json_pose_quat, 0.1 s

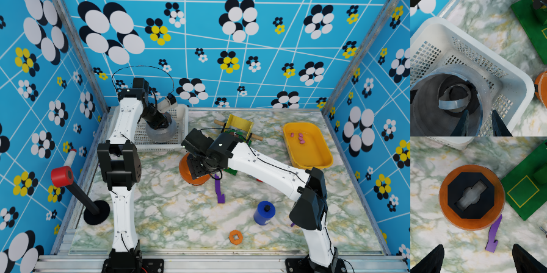R 303 71 163, 39 13 -91, 35 -93 2, 81. L 523 241 151, 31 -40 -86, -80 -60 -1, 29. Camera -126 86 876, 62 -2 -78, -1 -100 2
{"right": {"position": [0.303, 0.071, 0.163], "rotation": [0.027, -0.961, -0.179, -0.208], "gripper": 0.081}, "left": {"position": [0.523, 0.241, 0.151], "rotation": [0.115, 0.863, -0.431, 0.238], "gripper": 0.029}}

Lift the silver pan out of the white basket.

{"right": {"position": [0.271, 0.058, 0.147], "rotation": [0.029, -0.969, -0.175, -0.171], "gripper": 0.075}, "left": {"position": [0.523, 0.237, 0.139], "rotation": [0.118, 0.863, -0.437, 0.225], "gripper": 0.030}}
